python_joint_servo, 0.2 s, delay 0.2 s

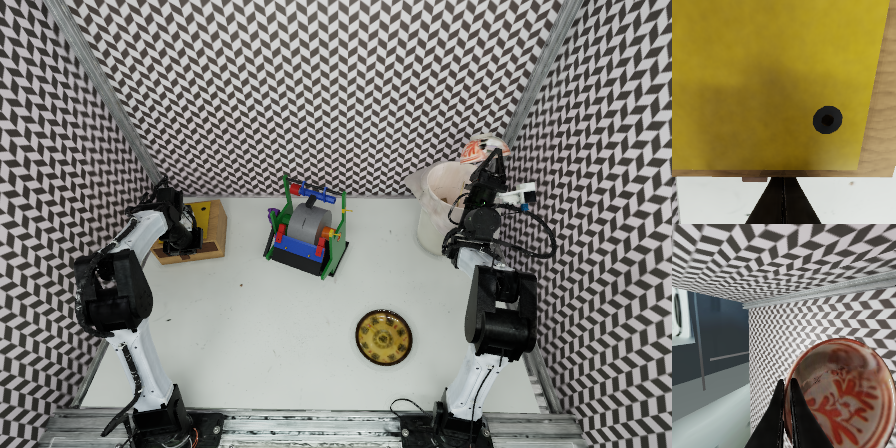R joints -10 108 68 79 11 94, 506 -427 396, 74 -33 59, 61 -5 -79, 6. L joints 9 119 97 -53 0 0, 454 379 74, 24 4 -97, 17 -99 0, 0. Camera -103 -68 887, 63 2 -78, 1 -100 -1
right.servo_j([-0.181, 1.891, 1.184, 1.371, 0.188, 1.634])
right.gripper.move(0.006)
left.servo_j([0.156, 2.077, 1.694, -0.926, 0.003, -0.009])
left.gripper.move(0.000)

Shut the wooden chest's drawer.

right.servo_j([-0.174, 1.909, 1.180, 1.366, 0.195, 1.648])
right.gripper.move(0.000)
left.servo_j([0.157, 2.080, 1.690, -0.904, 0.005, -0.008])
